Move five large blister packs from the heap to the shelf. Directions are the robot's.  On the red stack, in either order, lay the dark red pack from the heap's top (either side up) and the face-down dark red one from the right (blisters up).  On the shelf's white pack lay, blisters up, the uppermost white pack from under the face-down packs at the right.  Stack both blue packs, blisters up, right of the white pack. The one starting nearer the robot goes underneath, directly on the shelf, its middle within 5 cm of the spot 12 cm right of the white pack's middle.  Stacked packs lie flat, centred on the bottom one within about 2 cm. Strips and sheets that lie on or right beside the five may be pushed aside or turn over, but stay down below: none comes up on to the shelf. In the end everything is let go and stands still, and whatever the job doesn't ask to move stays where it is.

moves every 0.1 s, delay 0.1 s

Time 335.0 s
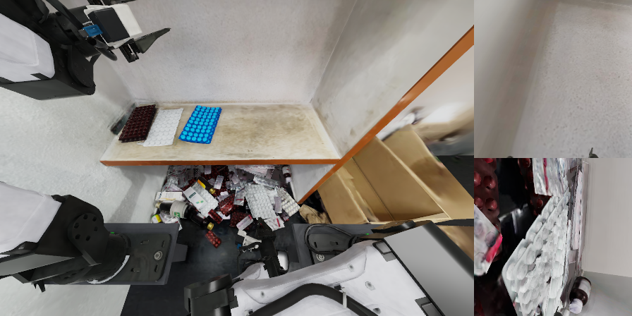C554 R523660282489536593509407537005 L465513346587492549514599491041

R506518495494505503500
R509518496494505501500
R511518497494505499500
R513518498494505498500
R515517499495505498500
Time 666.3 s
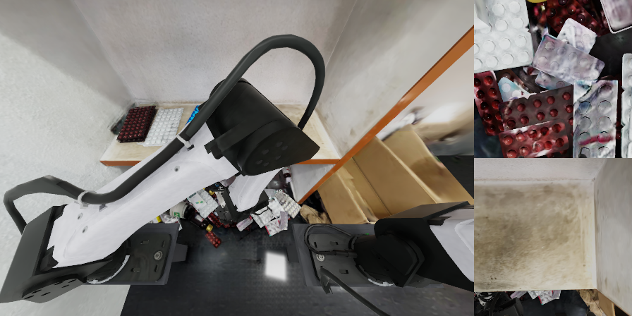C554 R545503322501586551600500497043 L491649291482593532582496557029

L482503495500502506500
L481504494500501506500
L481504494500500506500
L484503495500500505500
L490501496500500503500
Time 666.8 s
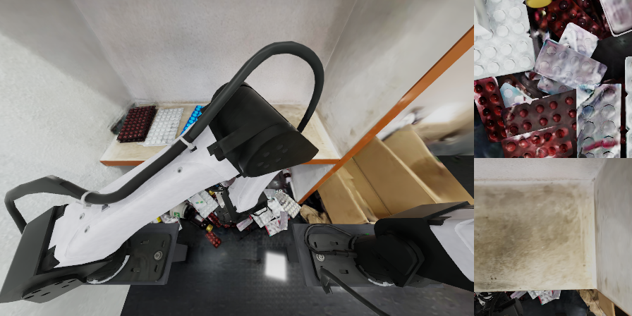C554 R545503322501586551600500497043 L490650291481592533583497555029

L494500497
L495500497
L496500498
L497500498
L498500499
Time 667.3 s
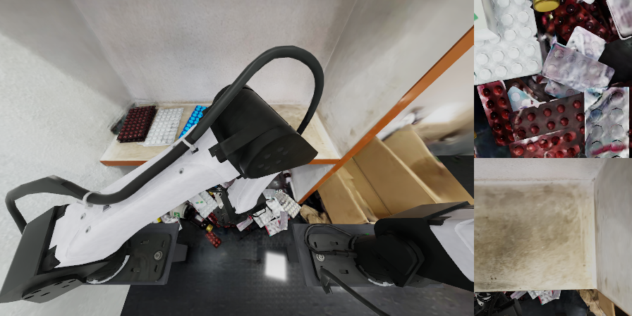C554 R545503322501586551600500497043 L488650291479592533584499555029

hold
hold
L498508498501499501500
L497516497501497501500
L498520498502496501500
L503518501503495500500
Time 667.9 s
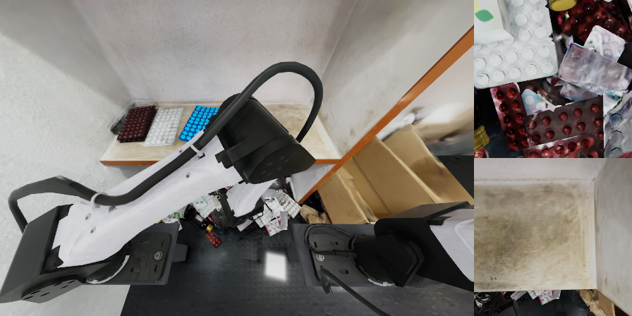C554 R545503322501586551600500497043 L485653289476591533583502555029

L507514503504496499500
L506509503503497498500
L505508503503497498500
L506508503503497498500
L505509503502497499500
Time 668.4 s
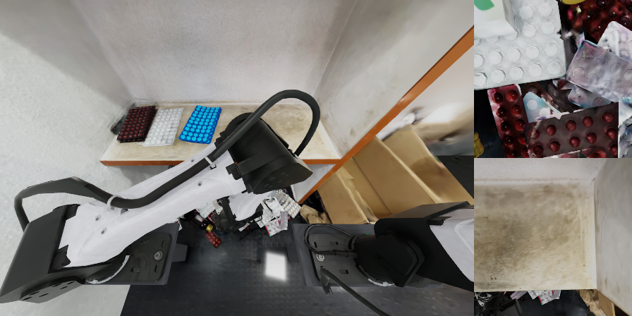C554 R545503322501586551600500497043 L484658288474590534581502558029

L506509503502497498500
L506508502502497498500
L505507502502498499500
L506504503502498498500
L506502503
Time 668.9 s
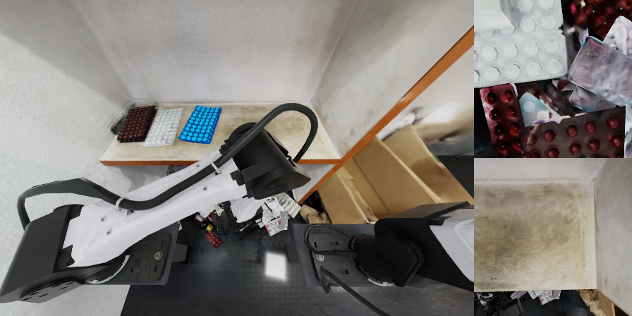C554 R545503322501586551600500497043 L484662288473590534580501560029

L507500503
L507501503
L506501503
L507501503
L505500502
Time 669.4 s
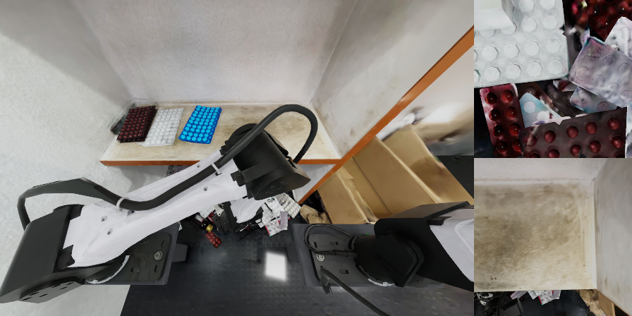C554 R545503322501586551600500497043 L484662288473590535580501560029

L503500502
L502500501
L502500501
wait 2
L500504500
L501509500
L500513500
